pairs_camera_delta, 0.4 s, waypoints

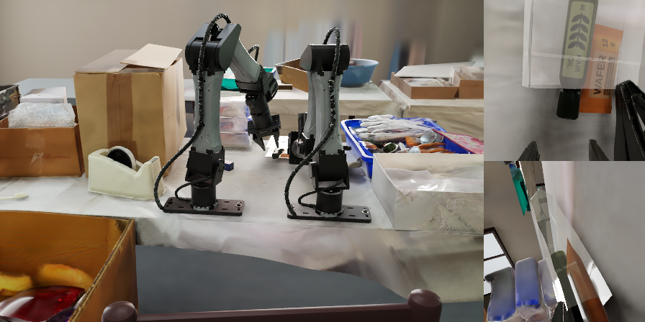R 162 -41 1435, -17 -2 98, -7 100 1, 1. L 90 -48 1402, 28 75 59, 96 -20 -19, 41. Camera 517, 0 -93 -36

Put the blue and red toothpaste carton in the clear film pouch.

R: rotation rx=-0.1 ry=+0.0 rz=-0.1 grip=-1 | L: position x=-61 y=-13 z=-39 rotation rx=-2.8 ry=-36.4 rz=-0.6 grip=+3
